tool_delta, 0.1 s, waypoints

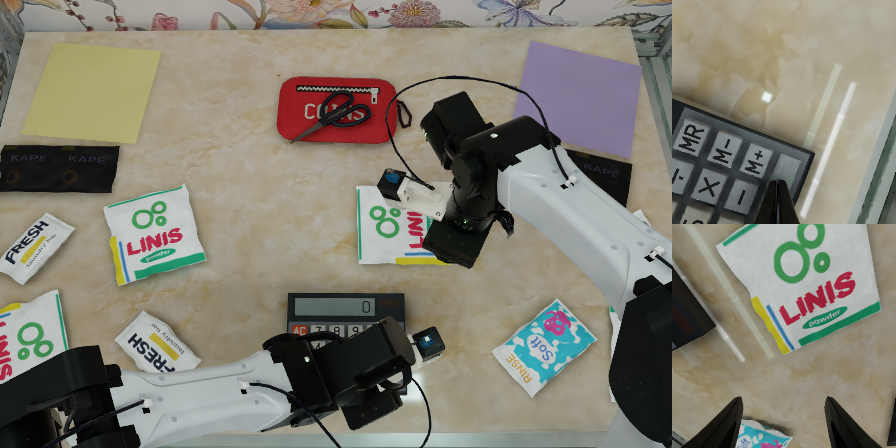R 153 763 337, -3 100 7, 45 -5 89, 60. L 56 835 161, 43 89 18, 39 0 -92, 0. Camera 864, -1 91 42, 100 1 0

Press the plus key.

R552509503505496473501 L473499513500489499500
